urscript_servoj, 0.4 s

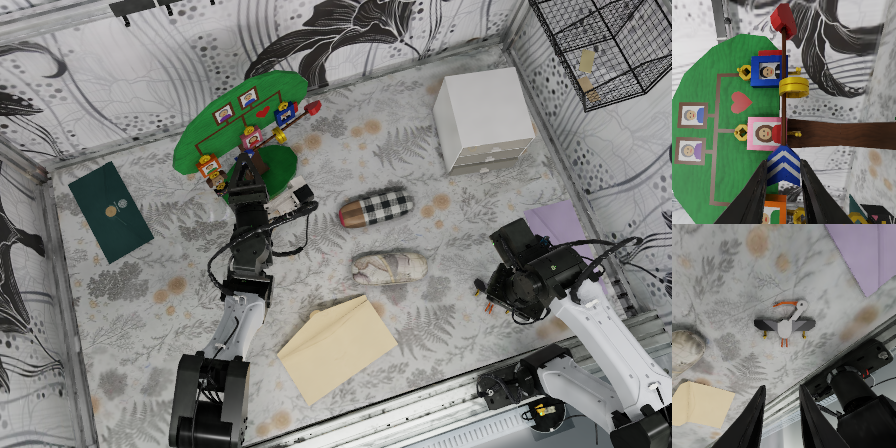R joints 8 66 52 -77 0 56, 155 -281 117, -2 0 -100, -75 -66 1, 35. L joints -25 113 62 54 -15 90, 527 111 224, 98 -17 6, 6 1 -100, 31. Camera 116 69 1112, 27 -9 -96, -31 -95 0
servoj([0.1400, 1.1472, 0.9068, -1.3514, -0.0038, 0.9784]) # right
rq_move(157) # right
servoj([-0.4358, 1.9763, 1.0833, 0.9430, -0.2613, 1.5753]) # left
rq_move(168) # left

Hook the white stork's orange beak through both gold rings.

rq_move(160) # right
servoj([-0.4264, 1.9866, 1.0916, 0.9321, -0.2527, 1.5773]) # left
rq_move(255) # left
